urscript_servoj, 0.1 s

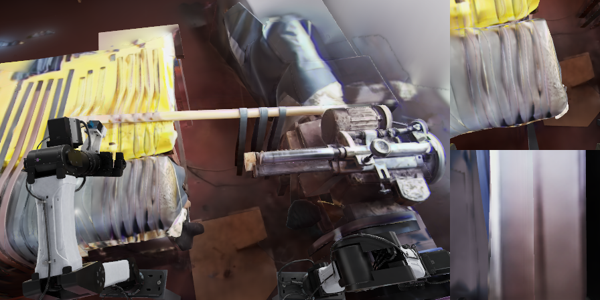R joints -82 84 36 -15 -6 4, 61 -595 26, 17 -42 -89, -98 -12 -13, 79. L joints 12 76 98 -83 7 11, 277 332 314, 48 -1 -88, -1 -100 0, 95. Camera -104 -37 974, 55 3 -83, 2 -100 -2
servoj([-1.4321, 1.4735, 0.6234, -0.2564, -0.1091, 0.0694]) # right
rq_move(43) # right
servoj([0.2156, 1.3316, 1.7072, -1.4547, 0.1144, 0.1939]) # left
rq_move(0) # left

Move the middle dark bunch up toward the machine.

servoj([-1.4493, 1.6497, 0.6193, -0.0730, -0.1773, 0.0729]) # right
rq_move(40) # right
